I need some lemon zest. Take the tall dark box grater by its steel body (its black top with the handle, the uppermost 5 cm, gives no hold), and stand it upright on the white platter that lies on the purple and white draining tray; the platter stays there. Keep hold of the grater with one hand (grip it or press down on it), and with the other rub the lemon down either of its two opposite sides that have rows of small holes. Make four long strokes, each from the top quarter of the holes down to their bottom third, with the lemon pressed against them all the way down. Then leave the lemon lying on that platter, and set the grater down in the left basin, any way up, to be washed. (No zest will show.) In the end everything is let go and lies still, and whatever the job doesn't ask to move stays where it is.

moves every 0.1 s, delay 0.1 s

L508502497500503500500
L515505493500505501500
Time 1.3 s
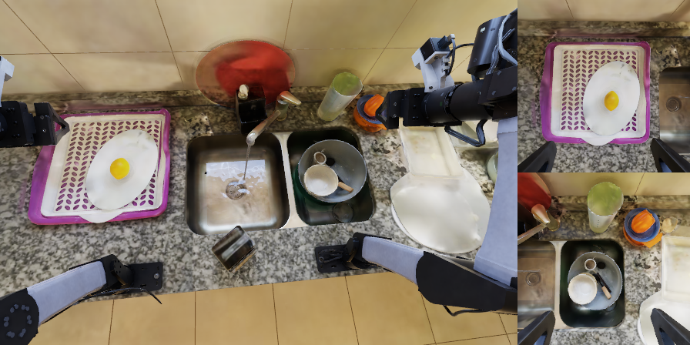C569 R578601325496587549600500508092 L399601309496588547599498511092

L528509487501509501500
L535508482502511502500
L530503483504509502500
L528502482505508502500
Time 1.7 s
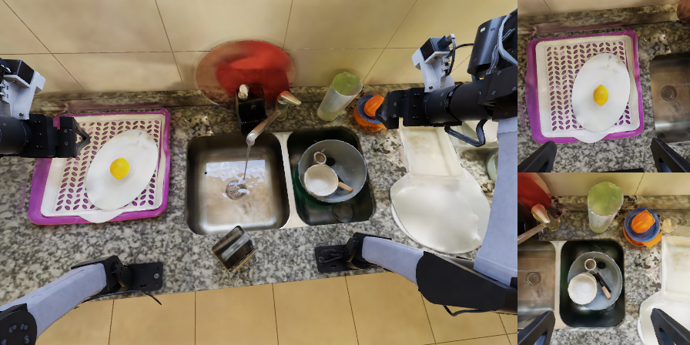C569 R578601325496587549600500508092 L409605306502589545600498500092

L528506481505508501500
L533509478505509501500
L523504484505506501500
L521504483506504500500
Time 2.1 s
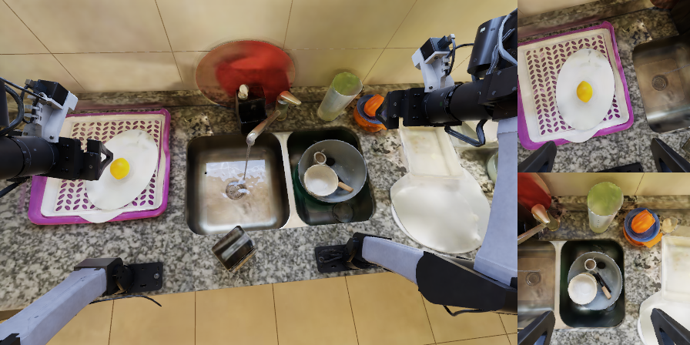C569 R578601325496587549600500508092 L420608300507588547599499486092

L521506482506504500500
L527510476506506500500
L519505482506504500500
L516504482507502499500
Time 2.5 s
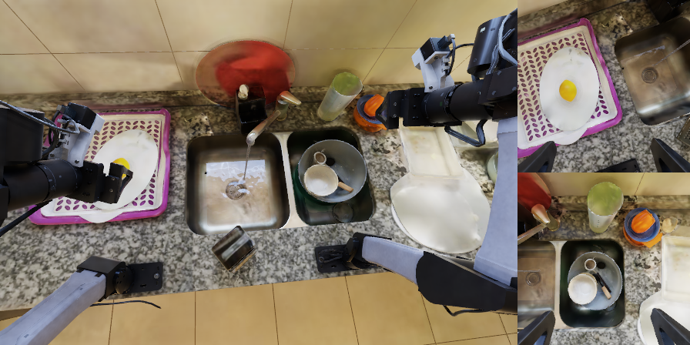C569 R578601325496587549600500508092 L430611293513586549597500475092

L517506481507502498500
L523510474507504498500
L515505482507501498500
L512505483507498497500
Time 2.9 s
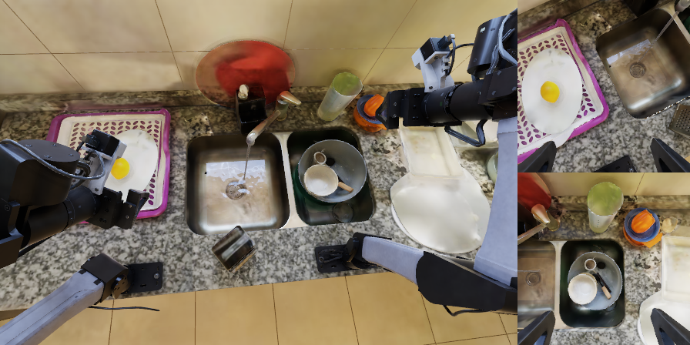C569 R578601325496587549600500508092 L438614284519584550593501464092

L512506481508498496500
L518509474508501496500
L509505483507497496500
L505504485506494495500
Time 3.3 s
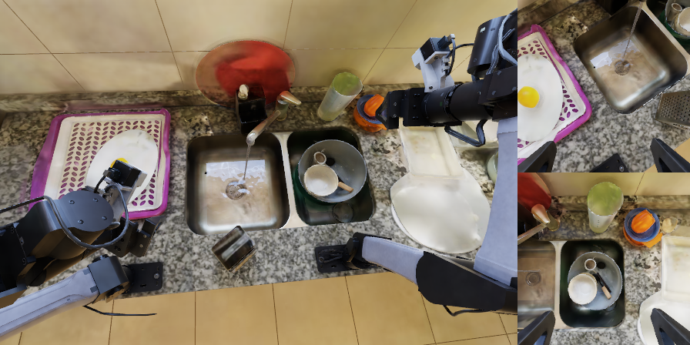C569 R578601325496587549600500508092 L447617275528581552588500452092

L504507483506494496500
L510511473506500497500
L502508484506496498500
L502507489506494498500
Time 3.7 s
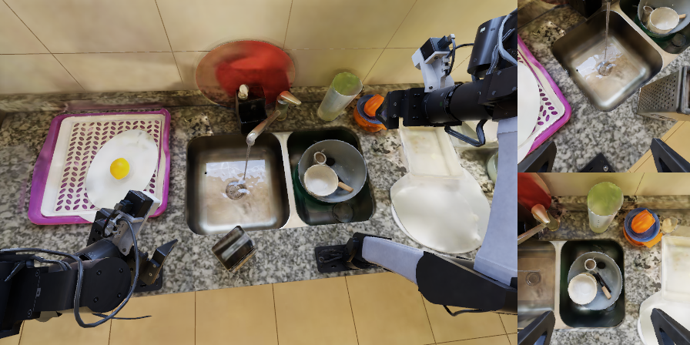C569 R578601325496587549600500508092 L454619265538577551583496444092

L505507488507495498500
L513509479507502498500
L508506487507500498500
L510504491507500498500
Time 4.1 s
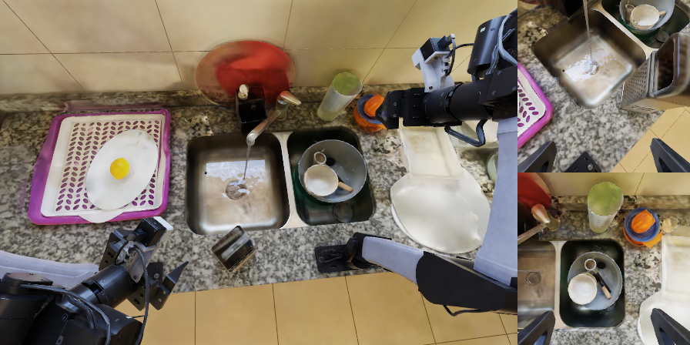C569 R578601325496587549600500508092 L460622256543576550579495439092

L515501488507502497500
L521502483507506498500
L518501487506505498500
L517498491505504497500
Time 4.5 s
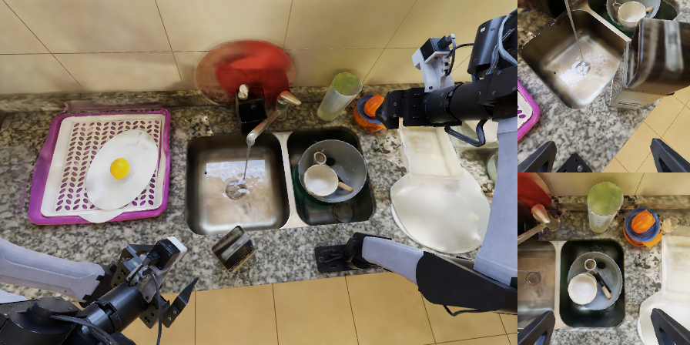C569 R578601325496587549600500508092 L466624250545574549576497435092

L516497492504504497500
L516496492505505498500
L515495493505505498500
L513494495505505498500
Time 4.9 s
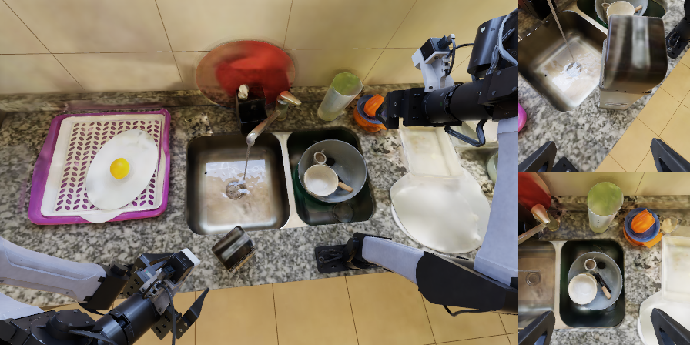C569 R578601325496587549600500508092 L471625246548574548573497432092

L510492497504504498500
L508492498504504498500
L508492498504504499500
L509492497504504499500
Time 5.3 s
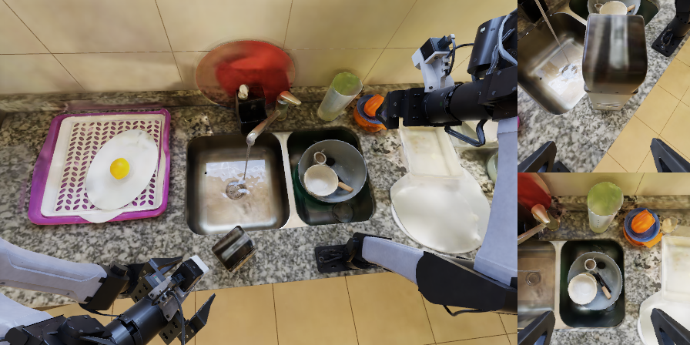C569 R578601325496587549600500508092 L474626244549573547571497429092

L509491496504504499500
L508491497503503498500
L506490498503503498500
L503491500503502498500
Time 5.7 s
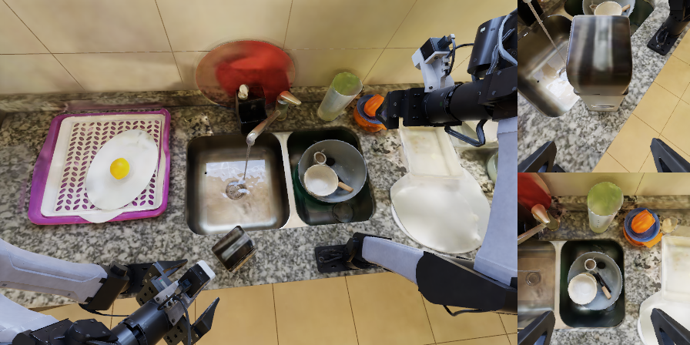C569 R578601325496587549600500508092 L476626242550573546569499427092

L502491501503501498500
L502491502503501498500
L502491502503501498500
L502491502503501499500
L501491502503501499500
L501491502503500499500
L501491503
L501492503
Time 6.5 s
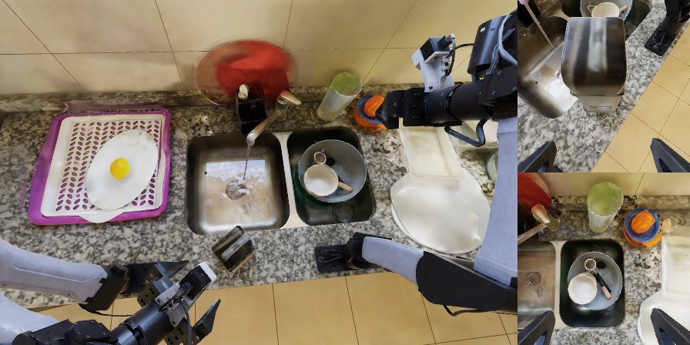C569 R578601325496587549600500508092 L477626242551573545568498427092

L500492503
L500492503
L500492503
L500492503
L500492503
L500493503
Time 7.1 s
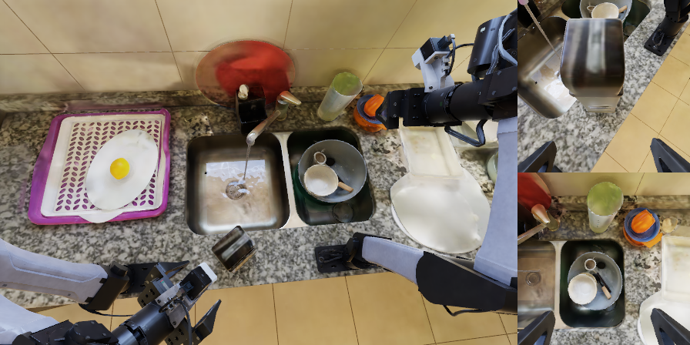C569 R578601325496587549600500508092 L477625242551573545568498426092

L499495503
L498497504
L498498504
L498498504
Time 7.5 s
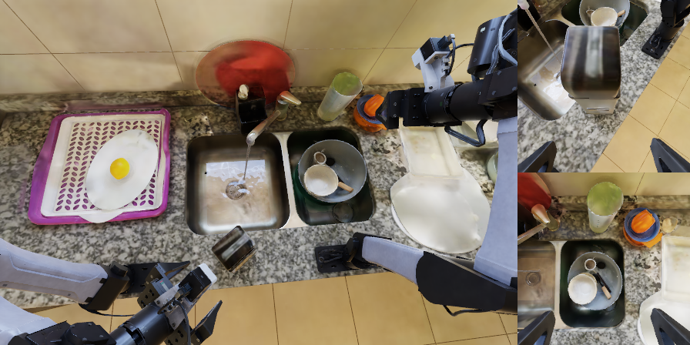C569 R578601325496587549600500508092 L477624242553572546568497426092

L498499503
L498499503
L498499503
L498499503
L498499503
L502503508501500500500
L507507512
L513513516500501499500
L516519518
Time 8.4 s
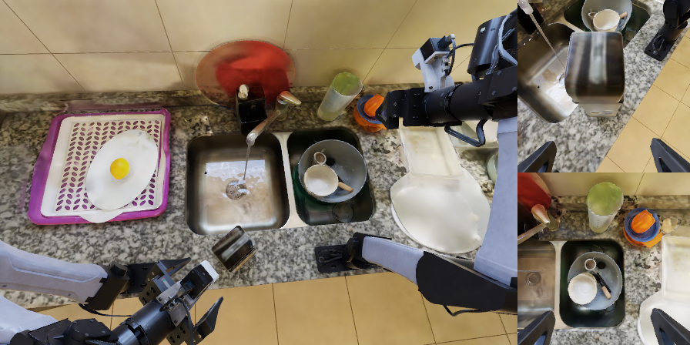C569 R578601325496587549600500508092 L478624243552571547568499427092

L518523514497504499500
L521523509496506498500
L522523504495506499500
L522523502496506499500
